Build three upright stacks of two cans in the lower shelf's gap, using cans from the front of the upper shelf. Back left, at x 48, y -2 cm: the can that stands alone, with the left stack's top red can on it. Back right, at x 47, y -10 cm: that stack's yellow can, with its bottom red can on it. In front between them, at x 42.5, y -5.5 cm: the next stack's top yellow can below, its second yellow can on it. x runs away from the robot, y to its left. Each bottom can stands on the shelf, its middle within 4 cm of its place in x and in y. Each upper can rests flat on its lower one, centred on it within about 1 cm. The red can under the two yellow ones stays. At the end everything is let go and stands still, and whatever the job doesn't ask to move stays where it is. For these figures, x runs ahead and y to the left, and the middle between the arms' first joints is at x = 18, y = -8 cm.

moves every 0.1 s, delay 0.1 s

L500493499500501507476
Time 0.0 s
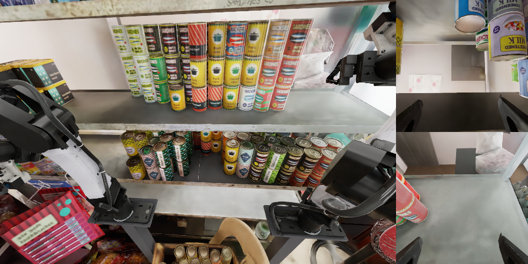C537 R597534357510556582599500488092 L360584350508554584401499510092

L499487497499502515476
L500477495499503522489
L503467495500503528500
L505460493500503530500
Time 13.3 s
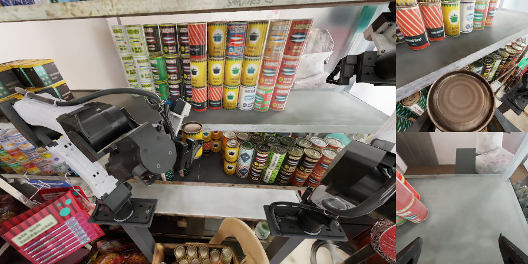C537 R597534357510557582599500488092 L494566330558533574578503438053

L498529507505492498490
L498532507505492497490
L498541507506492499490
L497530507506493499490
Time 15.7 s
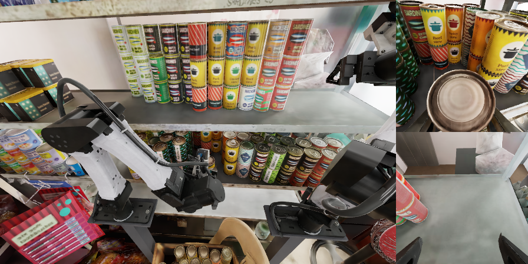C537 R597534357510557582599500488092 L506614350532531590595497468053

L489509514504495507490
L490507513504495505490
L492504511504496504490
L492503508504497504490
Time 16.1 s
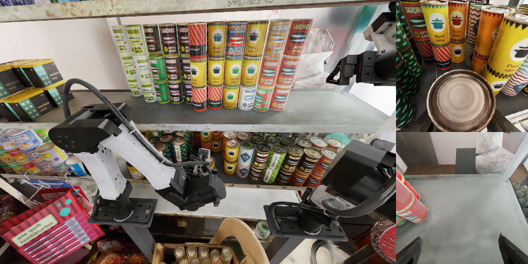C537 R597534357510557582599500488092 L505616352528531591595500470053

L491502507504497504490
L491502506503497504490
L490501506503497504490
L491501505503497503490
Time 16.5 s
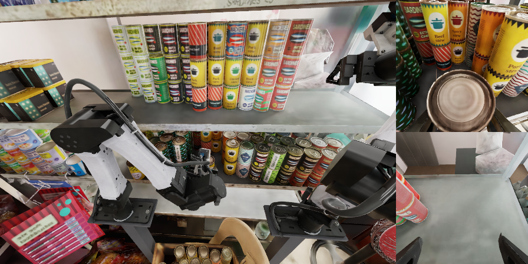C537 R597534357510557582599500488092 L505617353528531591595501470053

L491500505503497503490
L492500505503498503490
L492500504503498502490
L493500503503498502490
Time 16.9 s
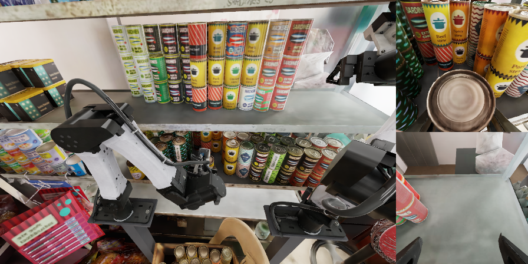C537 R597534357510557582599500488092 L504617354527531591596502471053

L495500501
L497500501
hold
hold
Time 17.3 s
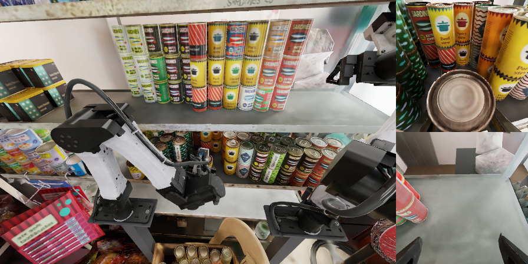C537 R597534357510557582599500488092 L503616354525529592596503473053

hold
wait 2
L500501504500498500490
L498502509500495500490
L496504519500489499490
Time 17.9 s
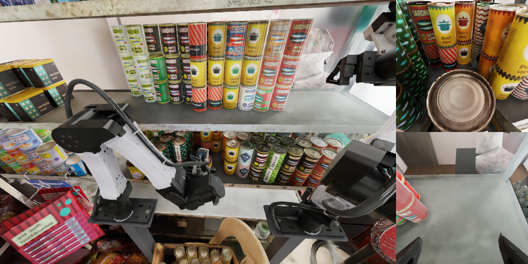C537 R597534357510557582599500488092 L502618355523529593596506474053

L497502526500485497490
L500499533500480493490
L500498536501478491490
L500499539501479489490
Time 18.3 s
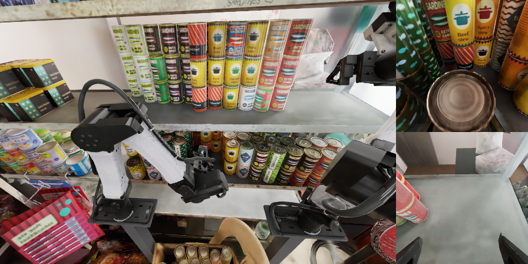C537 R597534357510557582599500488092 L498621366502530595599514494053

L500500539502481489490
L500499533502485491490
L501499528502489493490
L502499524502492494490
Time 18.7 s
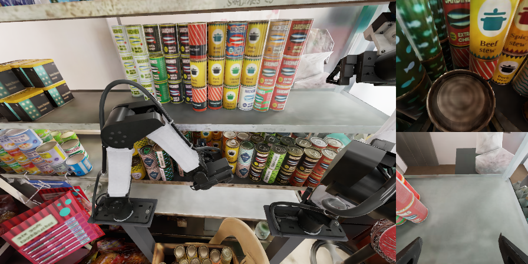C537 R597534357510557582599500488092 L496624378486530594599508512053

L503499522502494495490
L505498519502496497490
L505497515501497499490
L506496511
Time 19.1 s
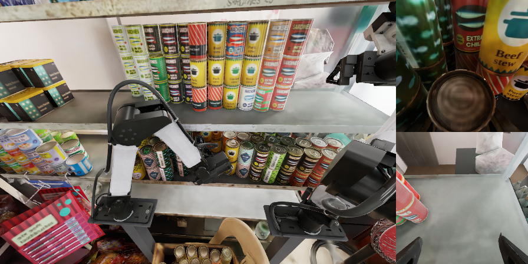C537 R597534357510557582599500488092 L495626384481530594598505519053

L507498508
L508500506
L507503506
L506504506
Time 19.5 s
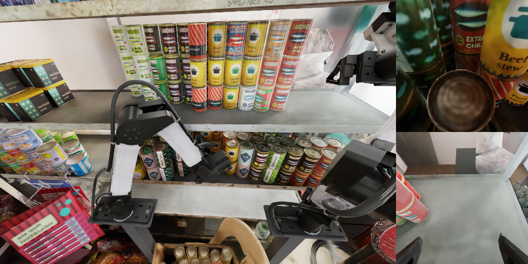C537 R597534357510557582599500488092 L495626385480529594598505519053

L505505505
L504503503
L503501502
L504499501
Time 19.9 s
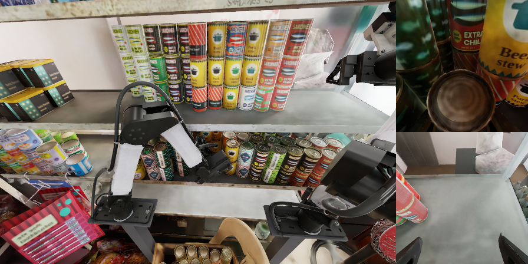C537 R597534357510557582599500488092 L495628386480529594598505520053

L504499501
L503499501
L504499501
L503499501
L503499501
L503499501
L503499501
L503499501
L503499501
hold
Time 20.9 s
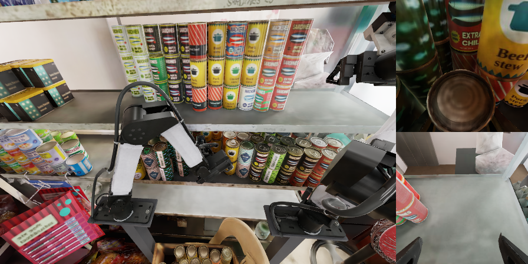C537 R597534357510557582599500488092 L496628386480529594598504519053

hold
hold
hold
R495500500501500500492 L499501500500499500514
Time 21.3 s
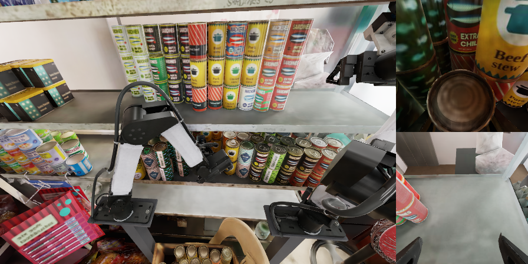C537 R597534357510557582599500488092 L496628387480529594598504519053

R491500501501499499492 L499501500500499500513
R484502501502500499495 L500501499500499499509
R481504502502502500500 L498502499
R481506501502504502500 L502499496
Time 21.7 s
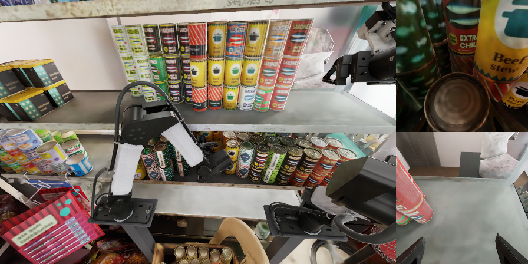C537 R592533357507553584600497493084 L497627387480529594598504520064

R486507500501508503500 L506496493
R492507500501510503500 L510490484
R496506501501512502500 L512486476501501497500
R498505501502512502500 L514482467502503494500
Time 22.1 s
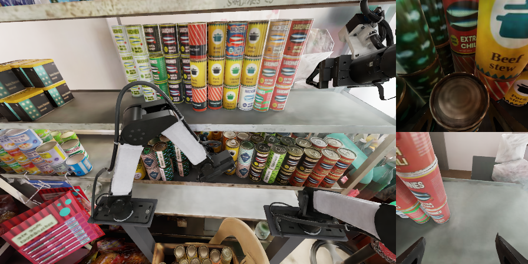C537 R581534357501550586600499500084 L497625383477530593597513520064

R499504501502512501500 L513479464503505490500
R506502501502513501500 L510484474503504488500
R505500502503512500500 L508484474502510488500
R499500502504510500500 L506483470501516491500
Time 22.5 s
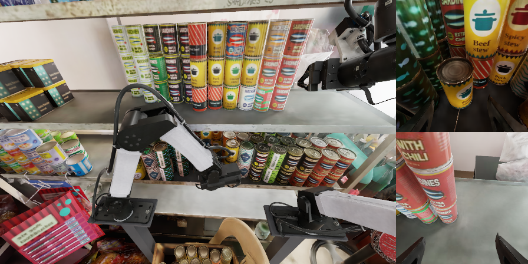C537 R577535357502549587600500498084 L501622374485529594599505515064

R490501501505507500500 L499485463501522499500
R489501502506508500500 L497490461500525507500
R487501502506508500500 L494493462500526512500
R484500504507508499500 L494494462500527513500
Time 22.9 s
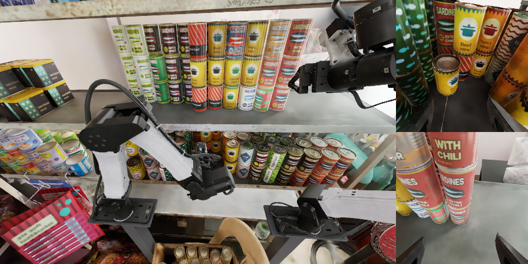C537 R568535355496546589600500504084 L502617362510527596599493491064

R481499504508507499500 L494493459500528512500
R480498504509506500500 L492491457500528512500
R489497504507506501500 L494495468500521510500
R491495502507505501500 L493490471500518507500
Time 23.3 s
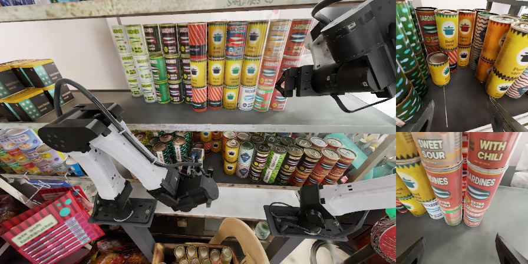C537 R560535355495542591600500506084 L500613351531527591595498468064

R488494500506502500500 L490487469500518506500
R483494499506500499500 L488481464500519504500
R489495501505502499500 L492488475499514502500
R490493500506501500500 L492485481499512501500
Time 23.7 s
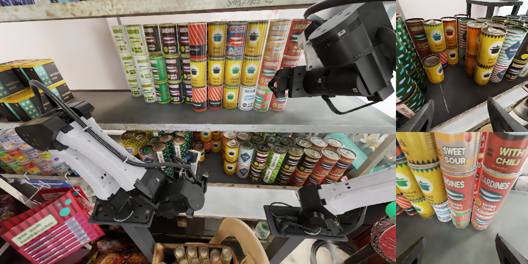C537 R555534354492538592600500508084 L498606341545527585588502452064

R489490498506499500500 L490479483501512503500
R485489496506498500500 L490469480501514501500
R487490498505499500500 L495475484500511500500
R487487498506499502500 L499470489500509499500
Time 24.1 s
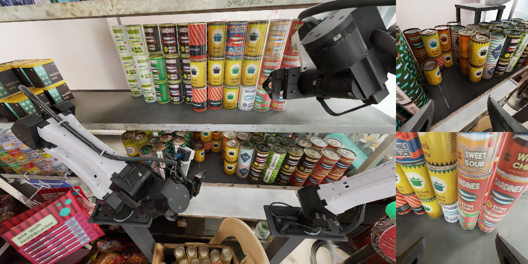C537 R549534353488535593599498513084 L494597335555526579581503442064

R488484497506498503500 L499464492501508500500
R487481495507497503500 L498456492501509499500
R490484497506498502500 L500465493501508499500
R489484497506498501500 L500467494501509500500
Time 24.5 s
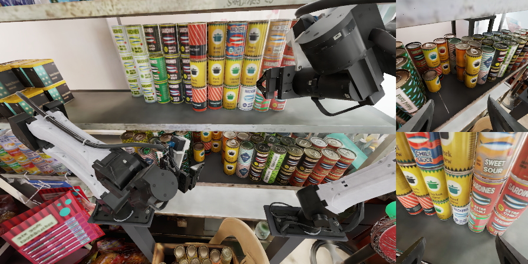C537 R545531351482531593598500519084 L493585334560524577579501438064

R488483496506497501500 L499466494502509502500
R485482494506496500500 L499458494502510501500
R489485496505497500500 L500467494501509500500
R489484496506497500500 L500469495502510501500
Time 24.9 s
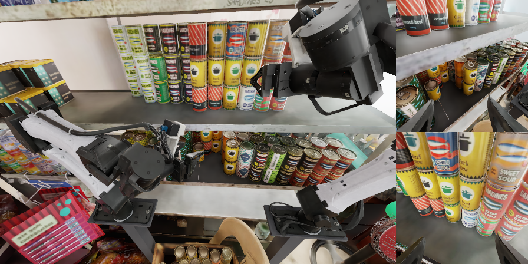C537 R540528349477528593597501524084 L492573335563521575576500435064

R488483495506496500500 L500467495503510502500
R486483494506495500500 L499458495503511501500
R489486496505497499500 L499467495503510501500
R489486495505496499500 L499469500504509500500
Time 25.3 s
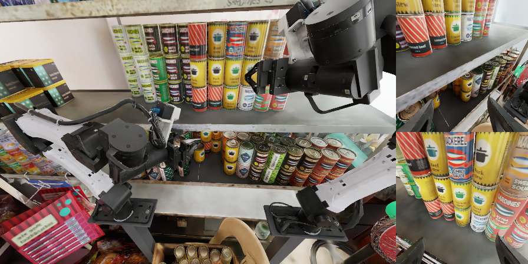C537 R535525347470525592595502530084 L491561334568518571572500431064

R486485494506496500500 L499467505506508499500
R484484493506495500500 L499459508506508496500
R489489496505496497500 L500469504506509499500
R487492496505496497500 L501471507508509498500
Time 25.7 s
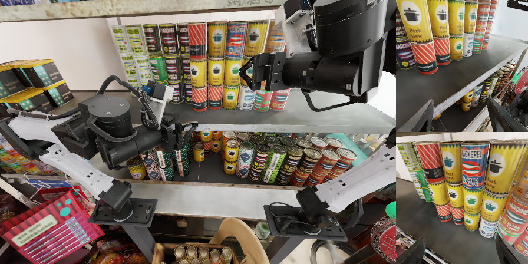C537 R531522345464520591593504536084 L489550339569511571572499430064

R484491494505494498500 L501468513510508494500
R480492492506492497500 L502465517512508493500
R484499493505494495500 L504479507511509498500
R481501492505493494500 L508483506513510499500
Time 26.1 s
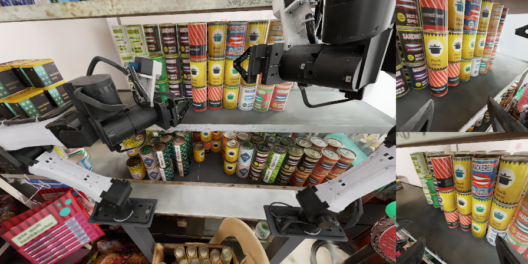C537 R527518344459516590591506540084 L487540346568500573573495432064

R477499491505491496500 L507479512514509495500
R476499491505491496500 L506482514513508495500
R474502490505490495500 L510485513514510497500
R472502490505489496500 L512483514515510495500
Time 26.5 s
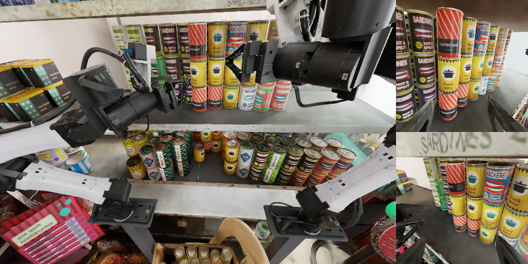C537 R522515342453511588588506547084 L485531355565485575575495434064

R471502489505489496500 L513484514515510495500
R473503490505489495500 L517491510513511498500
R475503491505490495500 L517495507511511500500
R478504492505491496500 L515496505509510500500
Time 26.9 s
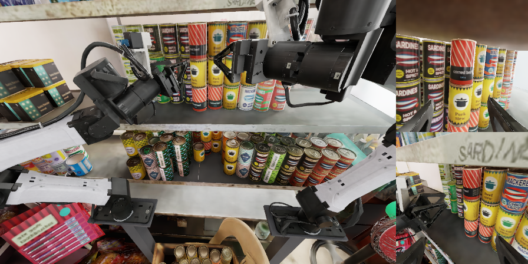C537 R514514339443507582582505556084 L484522365561467572576497435064

R481504493504493497500 L513497502508510500500
R483505494503494496500 L511499500506509500500
R487504496503496497500 L510501497505508500500
R488503496502496498500 L508501497504508500500
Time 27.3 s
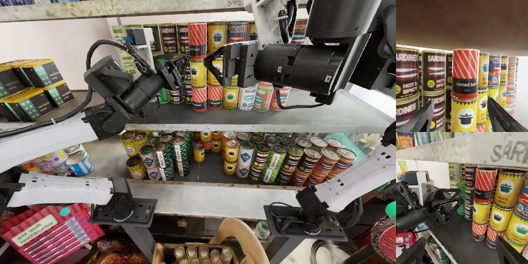C537 R510514337439505579579503561084 L486519368561461569574498433064

R488503497502496498500 L507501498504507500500
R487504497502496498500 L507501499503506500500
R487503497502496498500 L508501498503506500500
R488504498503496498500 L507500499504506500500
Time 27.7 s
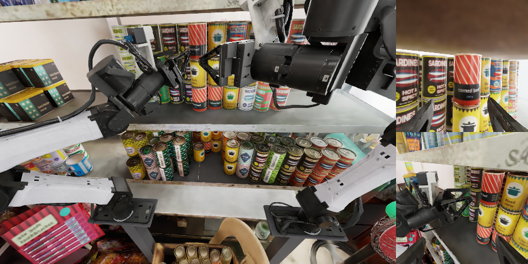C537 R507513336436504576577503564084 L486518370561458567574498433064

R490504499502497498500 L505500496504506500500
R493505500502499497500 L505502494503506501500
R494505500501500497500 L506503492502506502500
R495505501 L505502492502505501500
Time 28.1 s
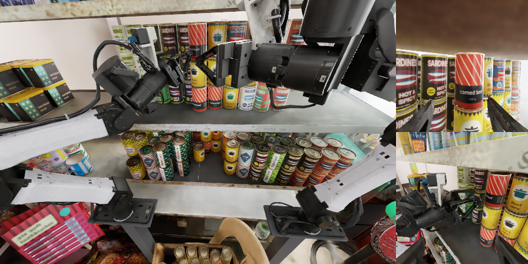C537 R506513336434503575575502566084 L487518372561457567574499432064

R496504501 L505502492502505501500
R497503501 L505502492502505501500
R498503501 L504503493501504501500
R499502501 L503504495501503501500
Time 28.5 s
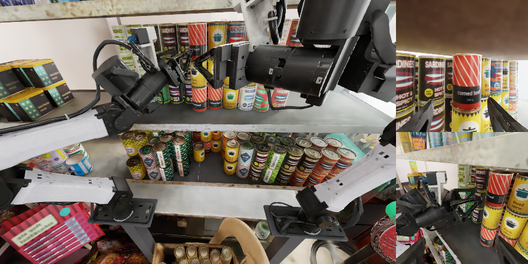C537 R505514336434504575575501566084 L488518371563456565572500430064

R499502501 L502503496
L501501498
hold
hold
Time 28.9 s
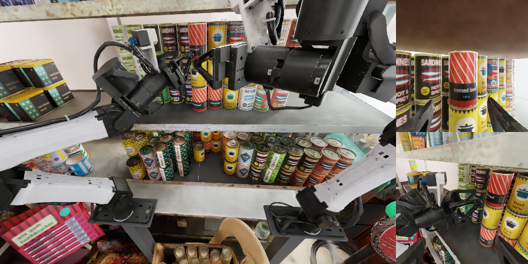C537 R505514336434504575575500566084 L488519370564457563571501429064

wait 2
L505499504
L511498508
L517498514
L518496516
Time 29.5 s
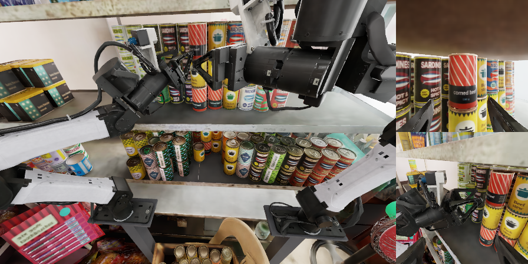C537 R505514336434504575575500566084 L490519372564456563571501429064

L515491514
L510487510
L506483507502500497500
L506485507
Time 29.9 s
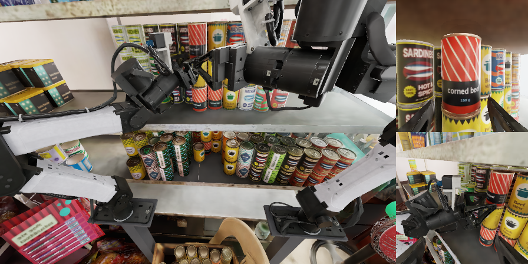C537 R505514336434504575575500566084 L495521376565459564571501429064

L506487506
L505487506
L505487506
L504487506
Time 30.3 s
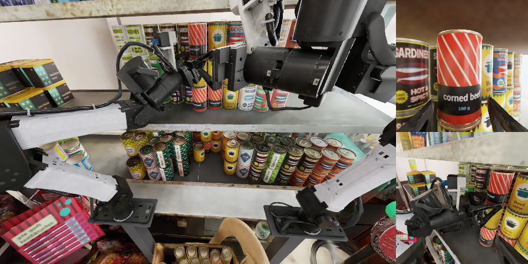C537 R505514336434504575575500566084 L498521378565459564570501429064

L502487505
L500487503
L498486502
L498487502
